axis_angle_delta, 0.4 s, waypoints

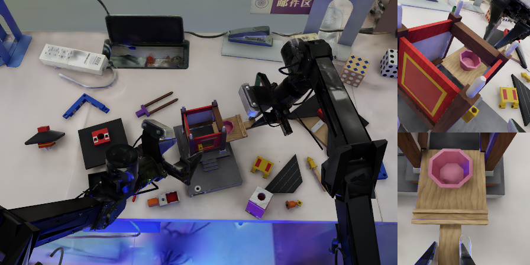R 464 -131 77, -15 57 -81, 96 27 1, 17. L 375 36 108, 63 -71 -33, -60 -71 37, 88. Camera 0 -2 862, 48 1 -88, -1 -100 -1

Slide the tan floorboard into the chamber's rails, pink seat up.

right position: 0.4 -1.8 -0.7; rotation: -0.99 -0.11 -0.03 4.2; gripper: 0.2
left position: 0.0 0.0 0.0; rotation: 0.97 -0.23 -0.02 0.1
